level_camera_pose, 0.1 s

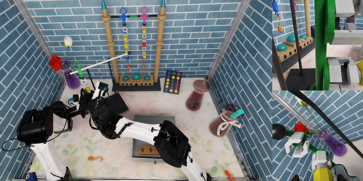R -256 538 458, -50 -1 87, 61 70 36, 46. L -276 703 507, 88 0 48, 48 1 -88, 20. Camera 847, -2 76 65, 100 3 0
R436635364450499587561570536046 L431676377588500548548501412020

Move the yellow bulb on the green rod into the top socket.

R436635365450499587561571536027 L431676377588500548547501412010
